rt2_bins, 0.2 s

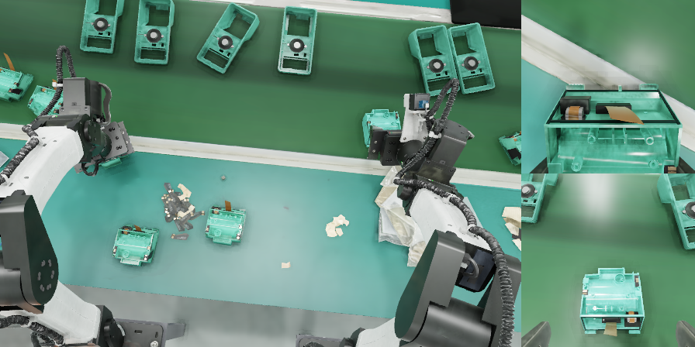R 461 -302 90, 80 11 -59, 12 -99 -1, 93. L 374 305 49, 26 16 -95, 47 -88 -2, 72. Camera 66 -42 865, 33 2 -94, 9 -100 1

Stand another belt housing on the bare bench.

0 128 128 128 128 128 128 0 106 128 129 128 126 128 77
